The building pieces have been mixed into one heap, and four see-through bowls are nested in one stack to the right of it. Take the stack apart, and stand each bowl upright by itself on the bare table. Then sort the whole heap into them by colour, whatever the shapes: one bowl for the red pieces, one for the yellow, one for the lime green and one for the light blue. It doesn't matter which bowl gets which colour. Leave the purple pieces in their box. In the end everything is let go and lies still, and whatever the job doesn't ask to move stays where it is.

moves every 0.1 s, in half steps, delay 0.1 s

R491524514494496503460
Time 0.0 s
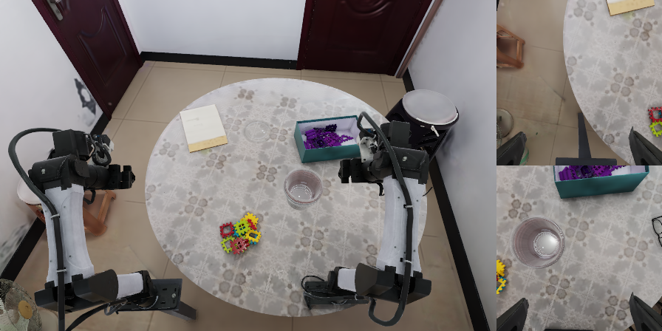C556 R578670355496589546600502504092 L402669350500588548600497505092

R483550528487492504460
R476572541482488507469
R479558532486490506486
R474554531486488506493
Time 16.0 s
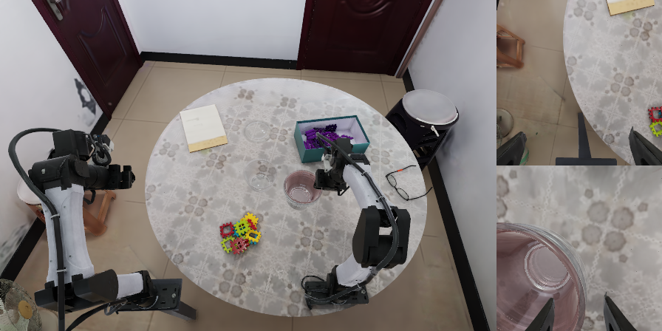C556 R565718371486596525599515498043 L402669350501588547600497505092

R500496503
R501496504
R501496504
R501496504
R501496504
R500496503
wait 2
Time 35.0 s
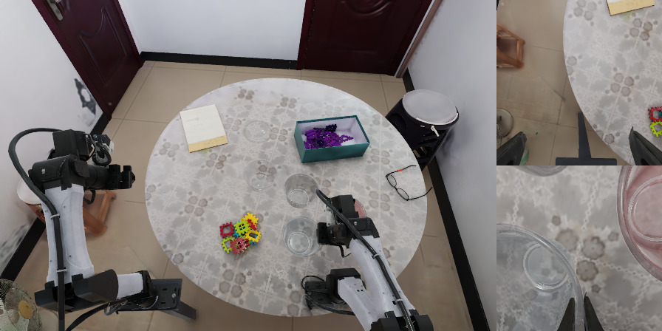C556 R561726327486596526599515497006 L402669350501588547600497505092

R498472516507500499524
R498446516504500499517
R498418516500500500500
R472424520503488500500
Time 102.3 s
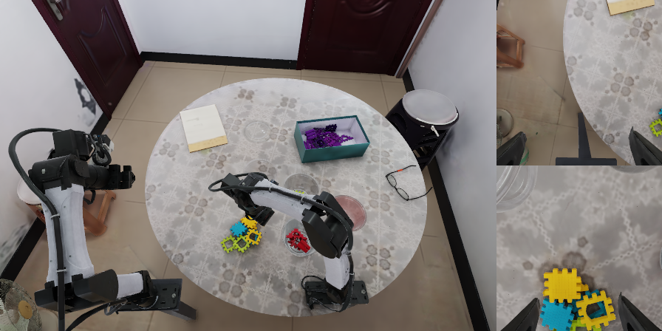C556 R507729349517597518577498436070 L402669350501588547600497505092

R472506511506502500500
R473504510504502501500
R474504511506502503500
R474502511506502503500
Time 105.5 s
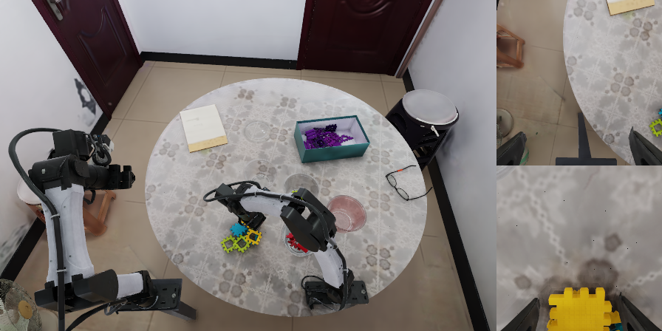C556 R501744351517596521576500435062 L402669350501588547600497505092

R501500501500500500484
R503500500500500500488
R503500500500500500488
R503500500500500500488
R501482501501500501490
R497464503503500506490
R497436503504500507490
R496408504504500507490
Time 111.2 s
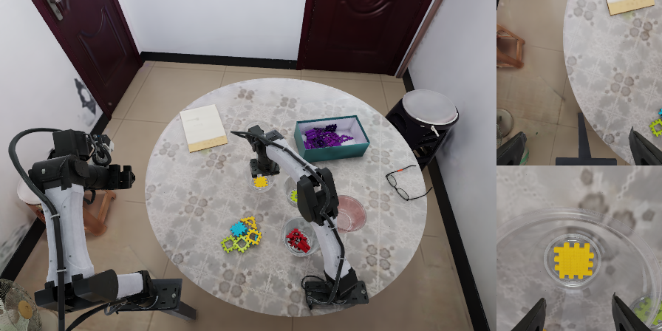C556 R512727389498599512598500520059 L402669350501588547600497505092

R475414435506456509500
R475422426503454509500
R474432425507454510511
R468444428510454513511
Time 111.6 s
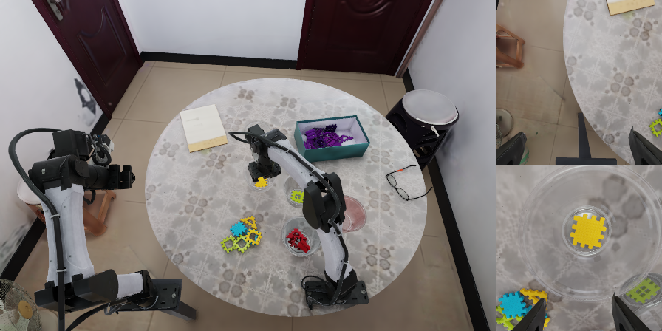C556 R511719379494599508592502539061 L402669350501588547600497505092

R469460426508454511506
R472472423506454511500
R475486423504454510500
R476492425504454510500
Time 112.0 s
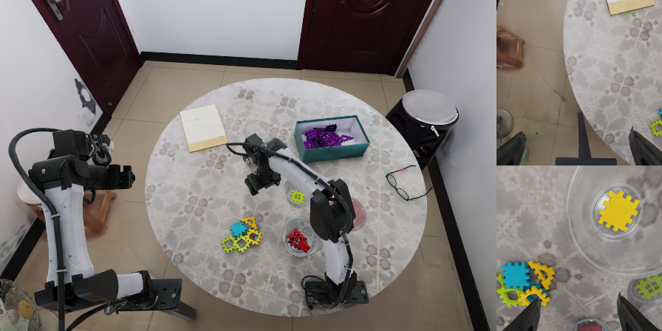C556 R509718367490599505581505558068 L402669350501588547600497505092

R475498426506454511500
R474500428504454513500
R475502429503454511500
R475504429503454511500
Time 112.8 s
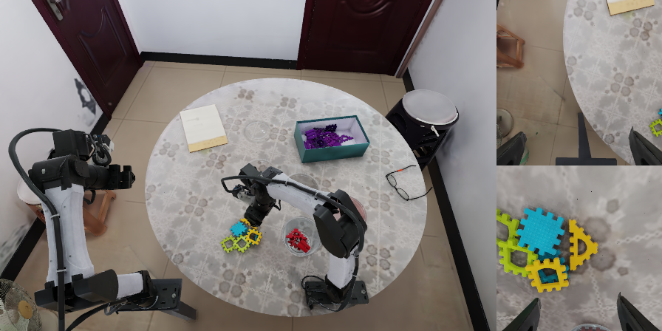C556 R506730344488599494551511585068 L402669350501588547600497505092

R482486467506488509500
R482488467506490509500
R482486470506494509500
R482482476506496509500
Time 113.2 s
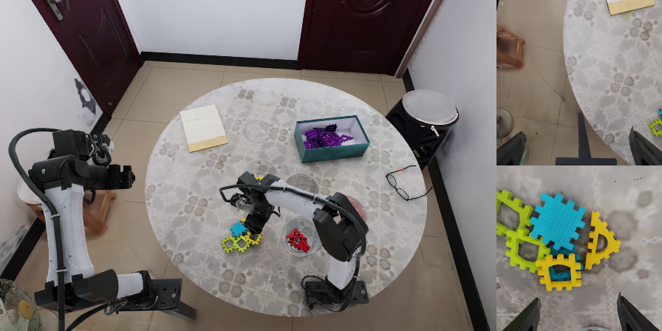C556 R506733338488599493545512588068 L402669350501588547600497505092

R483480480506496509500
R483480483504498510500
R483482483504498510500
R482482481504498510500
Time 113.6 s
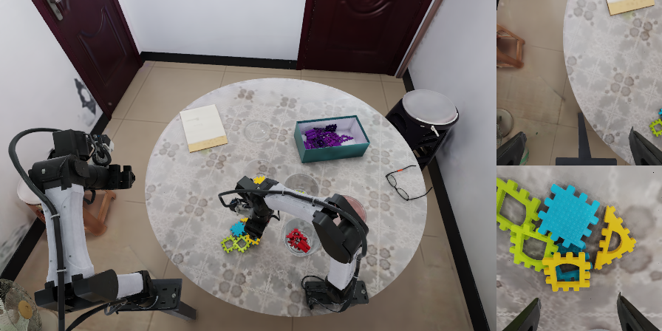C556 R506734336489599491543512589068 L402669350501588547600497505092

R482478484506500509500
R482474490506500509500
R482472496507500510500
R484472498507500510500
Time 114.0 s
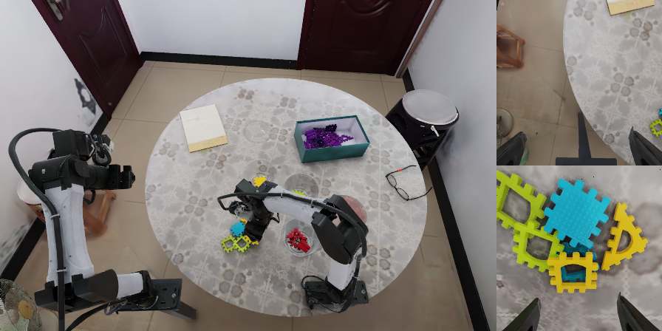C556 R505735334490599491543513589068 L402669350501588547600497505092

R484472498507500510500
R484472498507500510500
R487478498506500509500
R492488497
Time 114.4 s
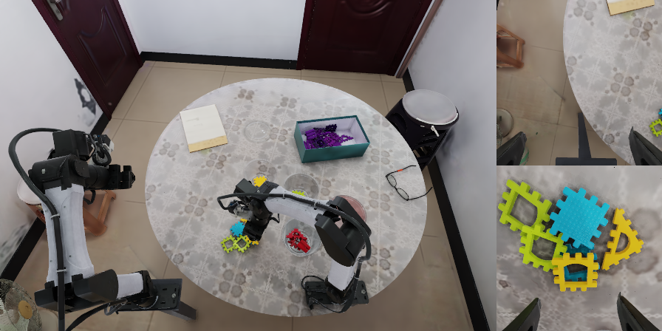C556 R504733334487599493542512590068 L402669350501588547600497505092

R496498499
hold
hold
hold
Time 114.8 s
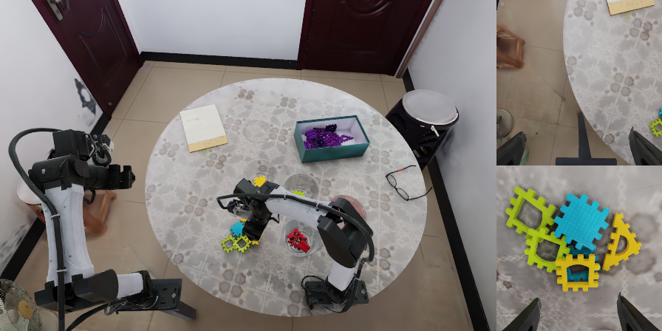C556 R503732334486599494542512590068 L402669350501588547600497505092

hold
R501518496
R504534493
R507540490
R507536490496500496500
R504532493
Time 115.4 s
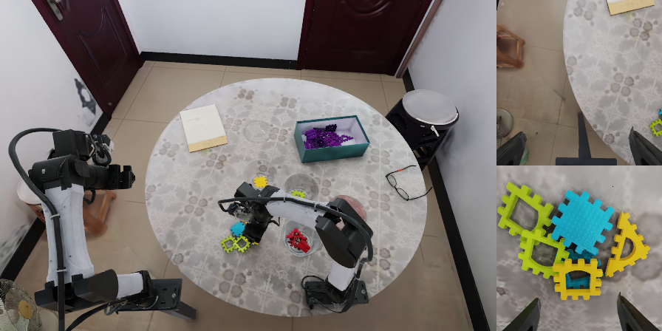C556 R504736333484599495542512590068 L402669350501588547600497505092

R504532493
R506534492496500496500
R509536492494500494500
R507530493494500494500
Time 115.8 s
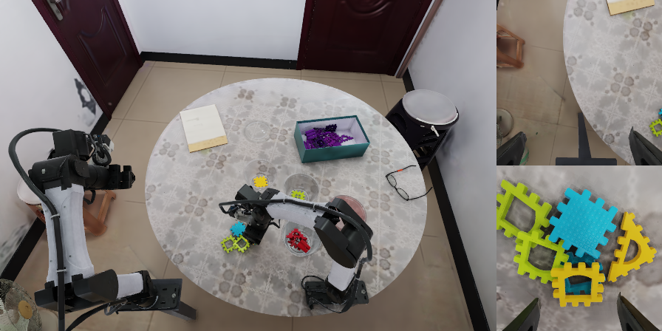C556 R503738333483598495542511590068 L402669350501588547600497505092

R506532494494500494500
R504532493494500494500
R506530494496500493500
R507526493496500493500
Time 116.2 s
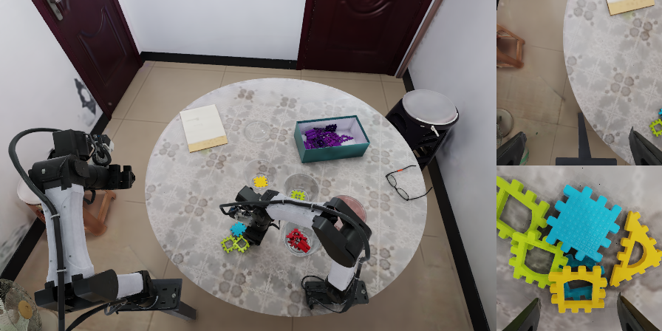C556 R504740332483598495542512590068 L402669350501588547600497505092

R504520496496500493500
R507520496496500493500
R506518497496500493500
R506518497496500493500
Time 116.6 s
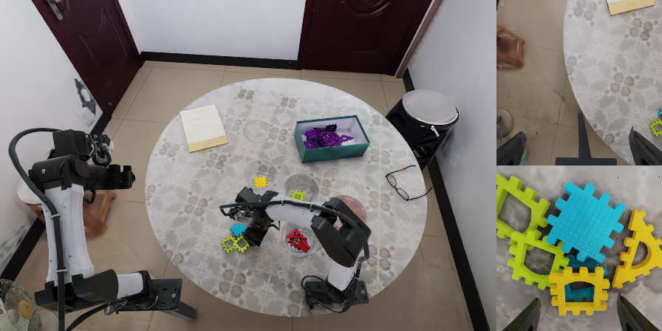C556 R504741332484599495542512590068 L402669350501588547600497505092

R504514499
R503506500
hold
hold
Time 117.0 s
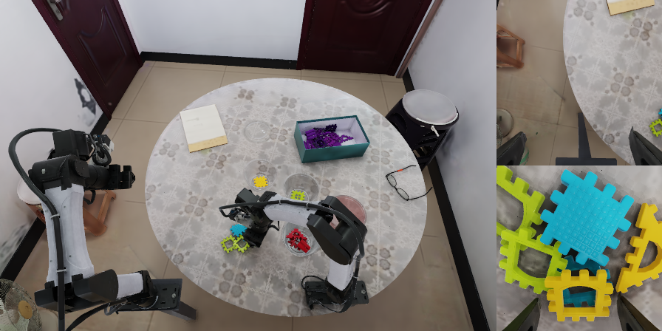C556 R504743331486599493542513590068 L402669350501588547600497505092

hold
hold
R499498504
R499498504
R497498503
R497498503
R497498503
R497498503
R497498503
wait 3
R500498500500500500469
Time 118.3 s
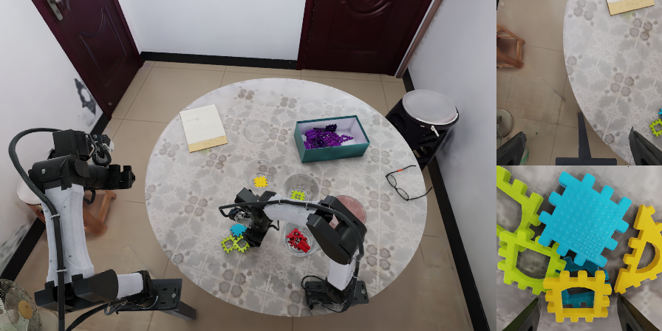C556 R504743332486599493542512590068 L402669350501588547600497505092

R500500500500500500469
R500500500501500501484
R500500500500500500488
R501500499500500500488
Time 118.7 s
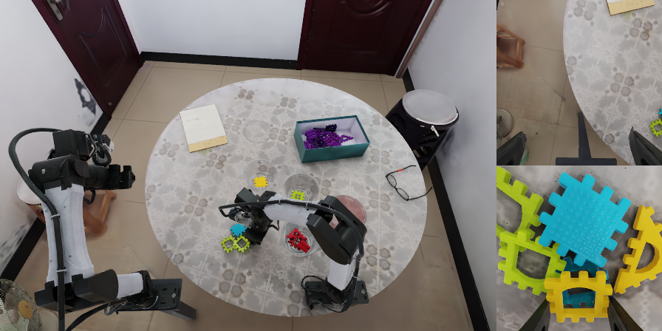C556 R504743332486599493542512590050 L402669350501588547600497505092

R501500499500500500488
R489472511504500507490
R476444521510500513490
R477418525511500514490
R487402521510500513490
R500410542507504507490
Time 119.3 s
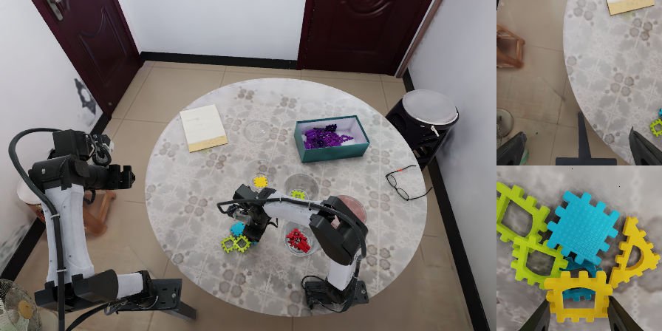C556 R502737333485599494542512590050 L402669350501588547600497505092

R509428567504506501490
R509458561503506500490
R511466574506508500490
R512462581506510500490
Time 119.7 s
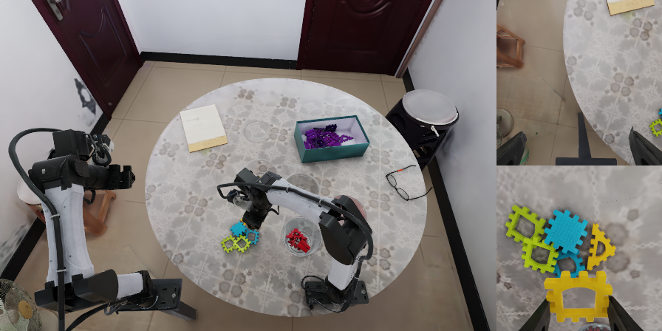C556 R503726340484599496545511588050 L402669350501588547600497505092

R513454596510514501490
R512456600511514503490
R512468581508510500490
R514476579507510499490
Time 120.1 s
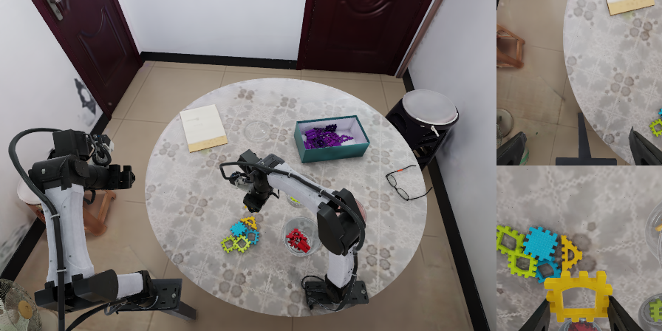C556 R504719354484599501552508585050 L402669350501588547600497505092

R515478584507510499490
R515480581508510500490
R516488585508510500490
R516492588507512499490
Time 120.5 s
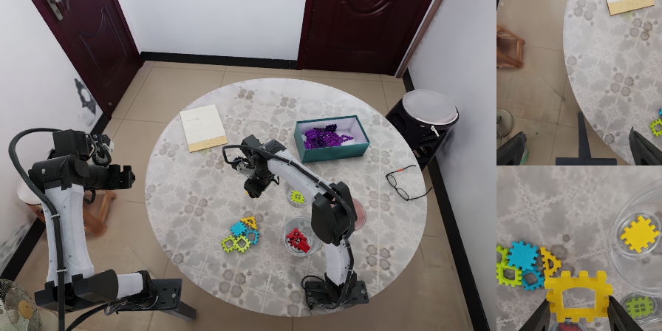C556 R505715366484599505557505582050 L402669350501588547600497505092

R516498582506510500490
R516512582506510500490
R514520585508510500490
R512526584508510500490
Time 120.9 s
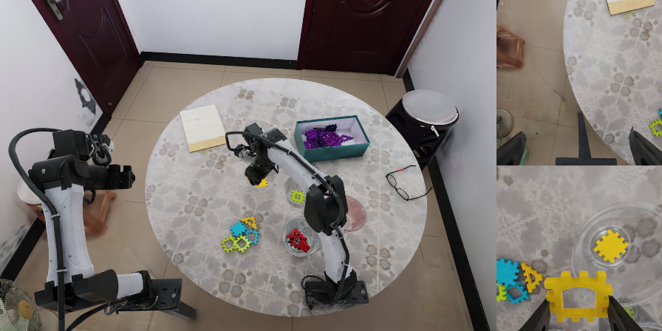C556 R505715379484598509562503578050 L402669350501588547600497505092

R515548569506508500490
R517564557503506500490
R518570544
R520558526
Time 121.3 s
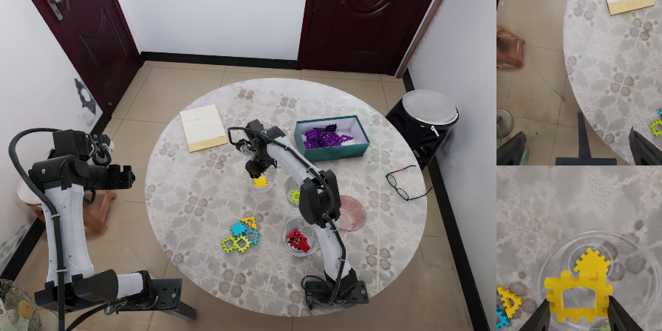C556 R505722389484598513565501576050 L402669350501588547600497505092

R521558513494500494490
R520556506494500494490
R520560503493500496490
R521558502493500496490
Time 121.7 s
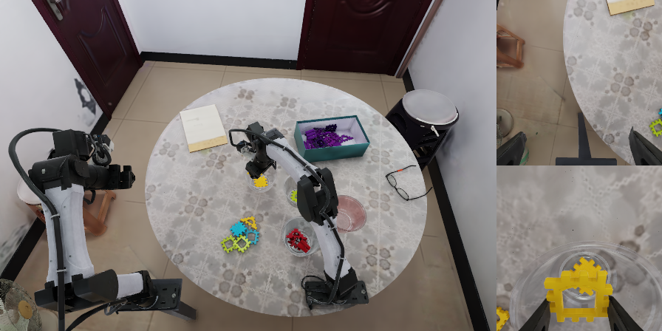C556 R506728392484598513565501576050 L402669350501588547600497505092

R521552502494500497490
R521544502
R520540500496500496490
R520540500496502496490
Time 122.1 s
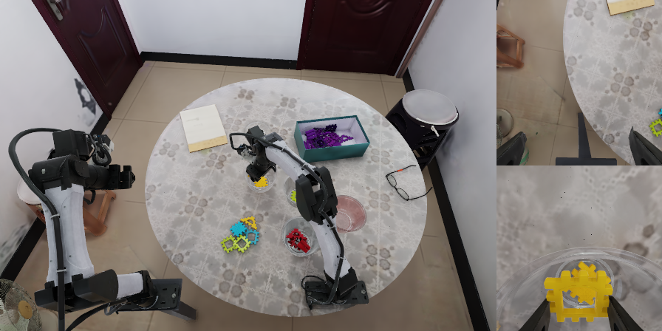C556 R506733392485598512565501576050 L402669350501588547600497505092

R521540502494502497490
R520542500494502497490
R520536500494502497490
R521530499494500497490
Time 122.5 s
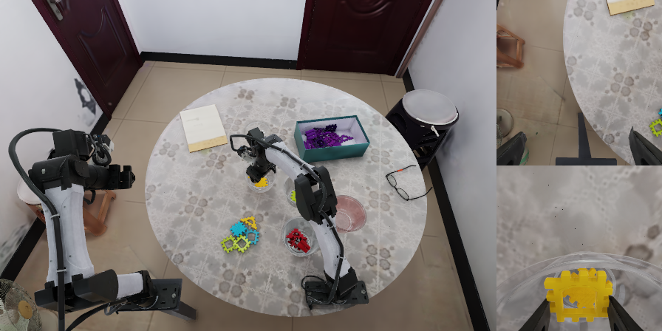C556 R506736392485598512565501576050 L402669350501588547600497505092

R520524500
R520524500
R520524500
R518522499
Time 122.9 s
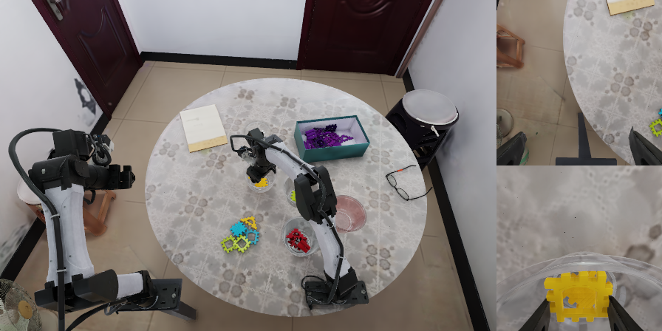C556 R507736392485598511565501576050 L402669350501588547600497505092

R516520499
R508512500
R503504500
hold
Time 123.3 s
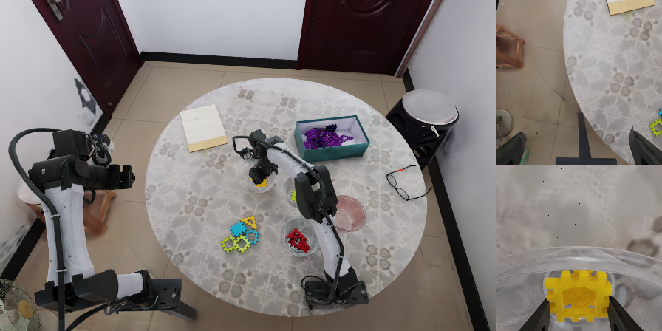C556 R509739392487599510565502576050 L402669350501588547600497505092

hold
hold
R493474510506502503514
R489450520511502506508
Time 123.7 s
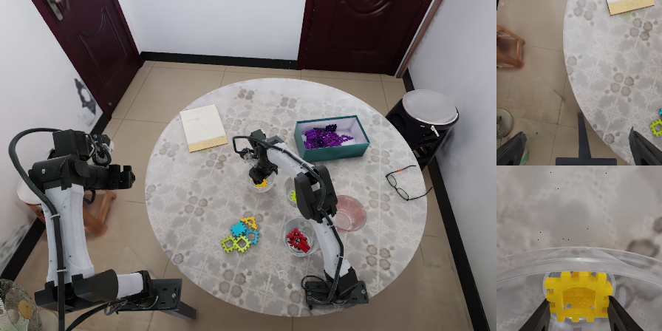C556 R509739392487599510565502576051 L402669350501588547600497505092

R487406510511502506500
R487360498510504504500
R479338473511508506500
R466328455516512507500
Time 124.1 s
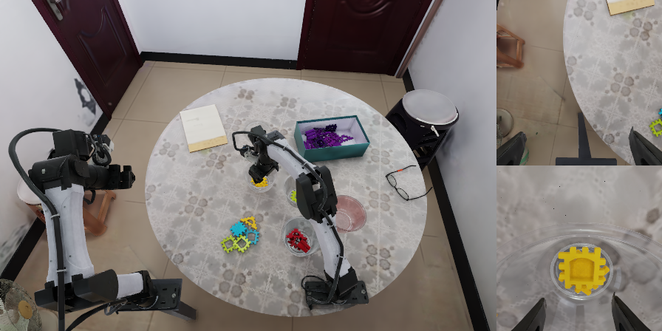C556 R510731390488599507566503575058 L402669350501588547600497505092

R468364462516510507511
R459402453514510509511
R464440440508512506506
R469460421503514503500
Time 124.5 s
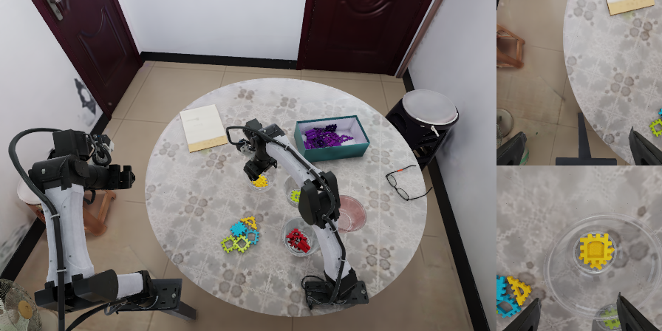C556 R506717383488599509569502573068 L402669350501588547600497505092

R464468415504514501500
R464470415506516503500
R465472419507516504500
R467480421507518504500
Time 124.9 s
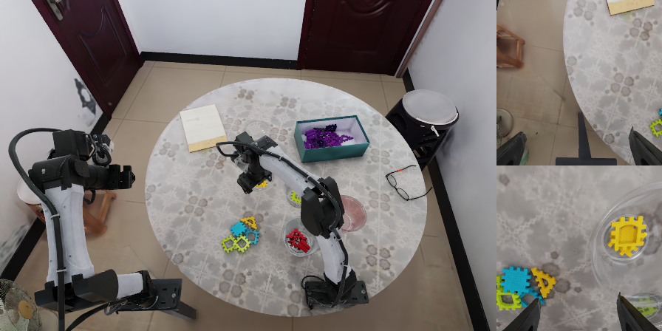C556 R501719370490599507572502570068 L402669350501588547600497505092

R468488422504518504500
R471492425504518504500
R471498428503516503500
R471504428504516501500
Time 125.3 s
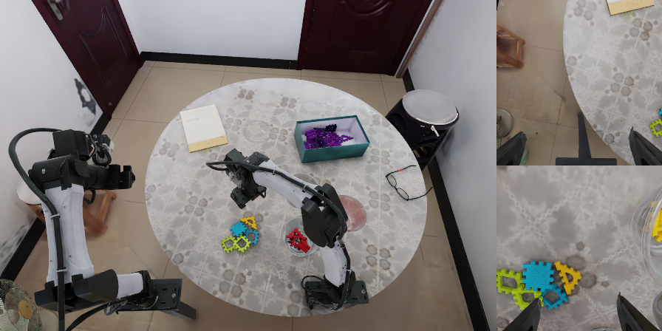C556 R496723357492599507575502566068 L402669350501588547600497505092

R471506430506516503500
R479494450506514503500
R485490462506512503500
R485490470507510504500
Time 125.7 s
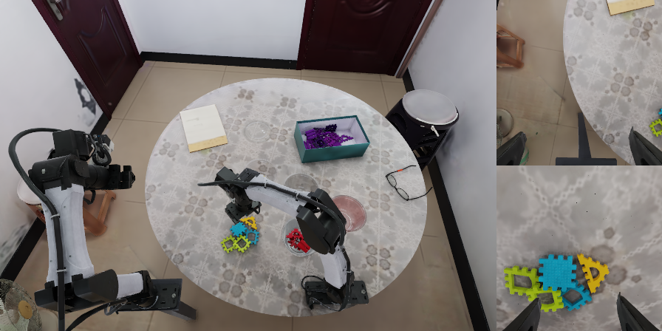C556 R493729347494600505578501562068 L402669350501588547600497505092

R486494469507508504500
R487486476506506506500
R489482480506504506500
R487480484507504504500
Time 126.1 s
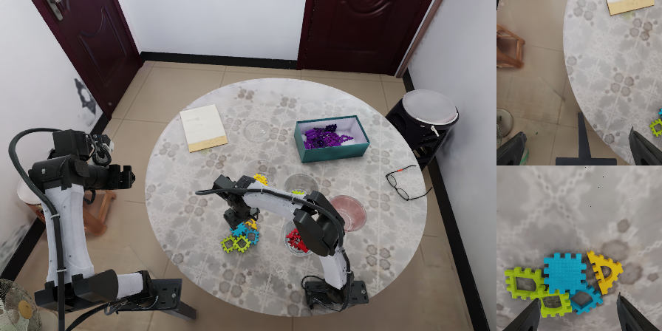C556 R492732343496600505580500560068 L402669350501588547600497505092

R486482480507502504500
R485482482507502504500
R489484483506502506500
R489484486506504506500
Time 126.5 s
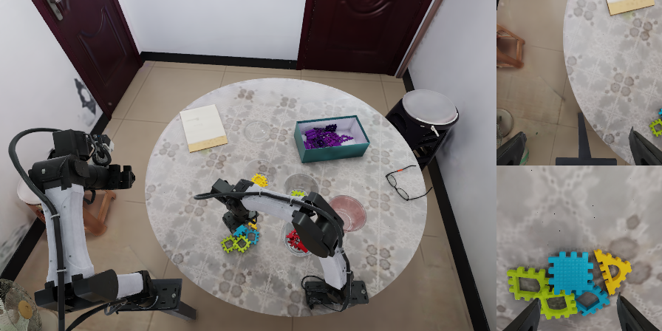C556 R491734341496600505580500560068 L402669350501588547600497505092

R489486483506502503500
R487482484506502503500
R490480490507502504500
R493480496507502504500
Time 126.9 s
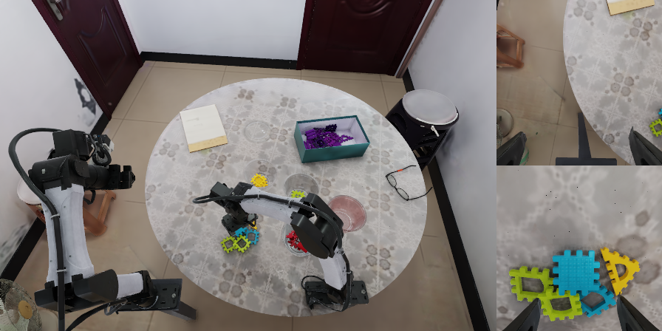C556 R490735339496600505581500559068 L402669350501588547600497505092

R494478497506502503500
R493476496504500504500
R492476497506500506500
R493476496506500506500
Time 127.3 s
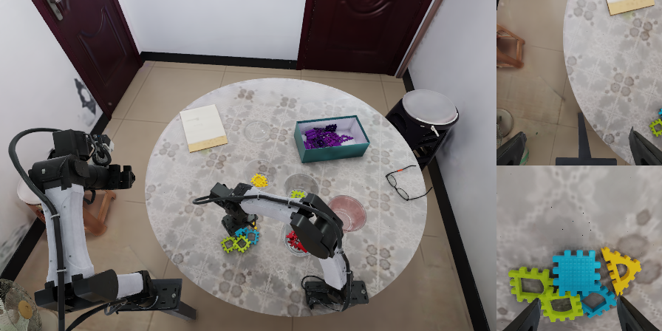C556 R490735339496600505581500559068 L402669350501588547600497505092

R494478497504500504500
R497488500
hold
hold
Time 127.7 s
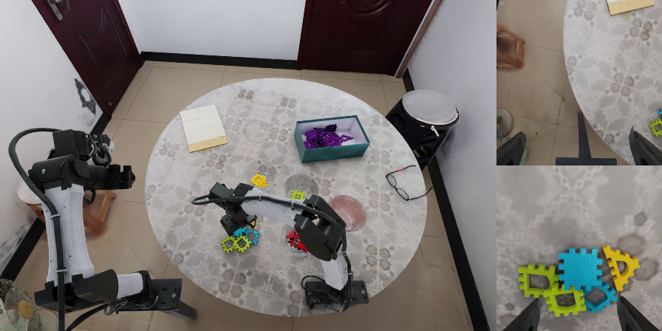C556 R489733338494600507581501559068 L402669350501588547600497505092

hold
R500518506
R500534508500502500500
R501544510
R507550507
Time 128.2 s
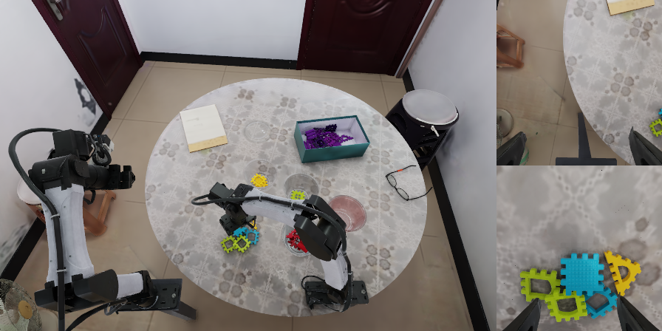C556 R488733339492599509581501559068 L402669350501588547600497505092

R508550506497502494500
R510552504496502493500
R513554504494502491500
R511550506494502491500
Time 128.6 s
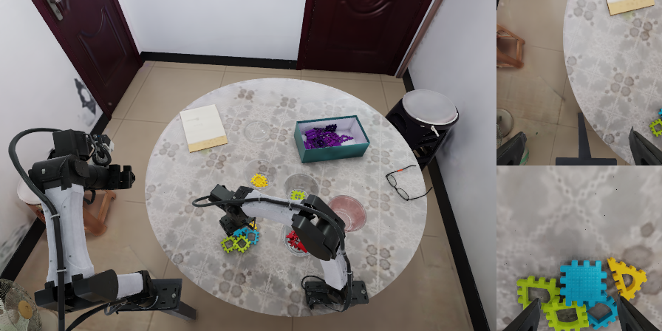C556 R487736340490599510581502559068 L402669350501588547600497505092

R510548501494500491500
R510548499494500491500
R509544497496500493500
R511540497496500493500
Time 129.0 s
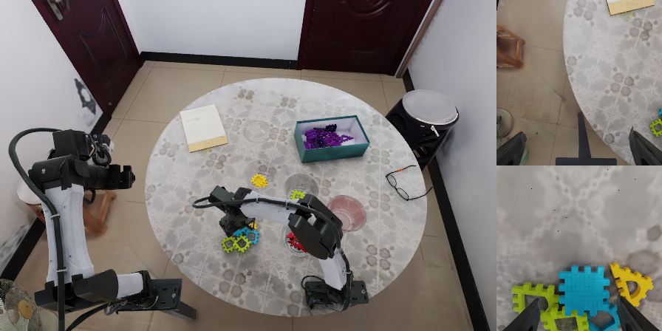C556 R487739340491599510581502559068 L402669350501588547600497505092

R511536497496500493500
R510532499496500493500
R508530500496500493500
R508530500496500493500
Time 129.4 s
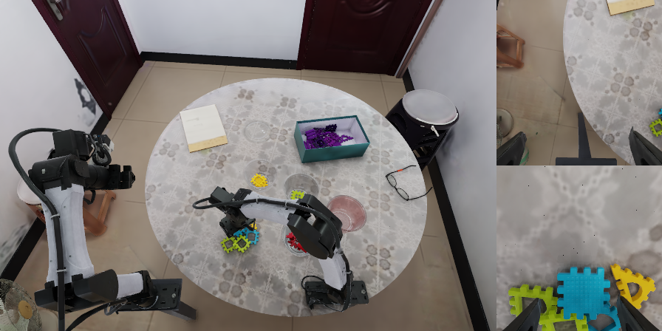C556 R487740340491599510581501559068 L402669350501588547600497505092

R508526500496500493500
R506514500
R503506500
hold
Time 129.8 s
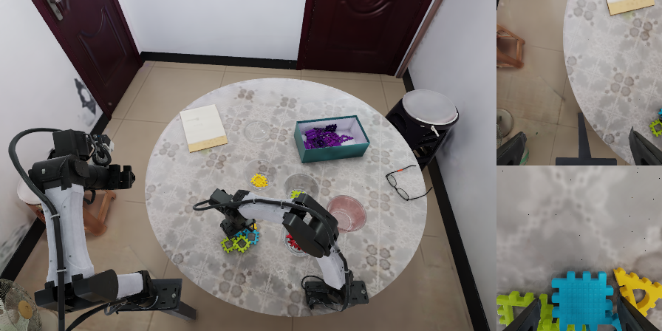C556 R488744339494600508581500559068 L402669350501588547600497505092

hold
R501500501500500500469
R501500501500500500469
R501500501500500500485
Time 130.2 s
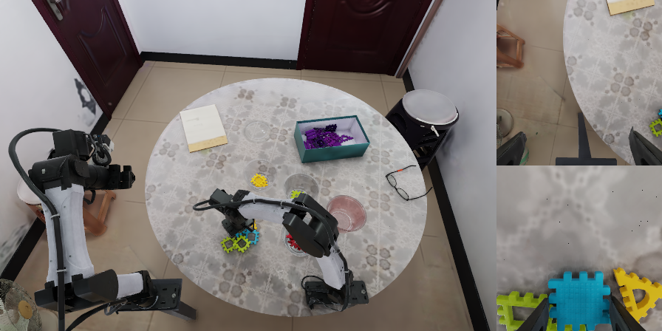C556 R488744339494600508581500559051 L402669350501588547600497505092

R501500501500500500488
R501500501500500500488
R501500501500500500488
R487472510504500507490
R474442517508500514490
R476414518508500514490
R477386517508500514490
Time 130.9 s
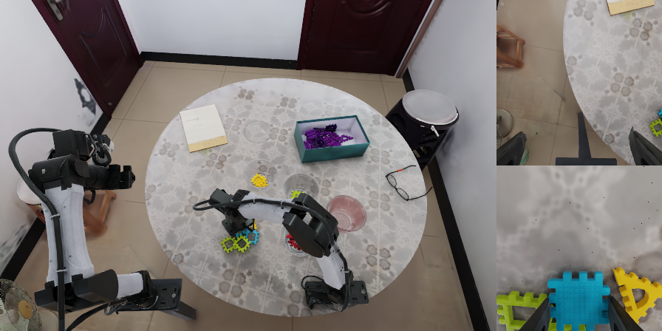C556 R488743339495600508581500559050 L402669350501588547600497505092

R504390516508500514490
R531404514508498514490
R559424509506496509490
R557448500501496504490
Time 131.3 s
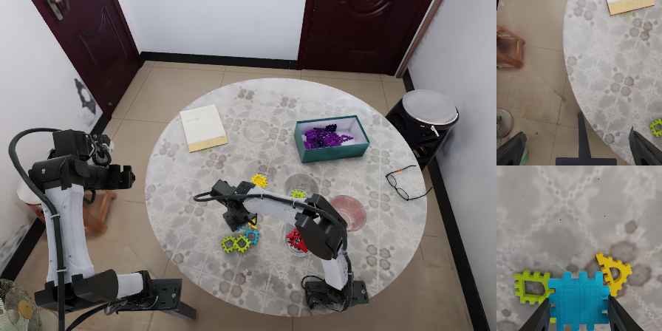C556 R491731341492599510582501558050 L402669350501588547600497505092

R559458495500494503490
R564458493500492503490
R575452493499492501490
R550456496500492506490
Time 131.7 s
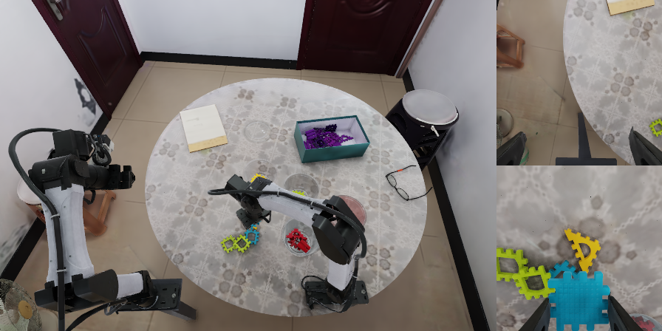C556 R503728341496600508581499558050 L402669350501588547600497505092

R548456498501490507490
R558454496500490506490
R569450499500490506490
R569446502503488509490
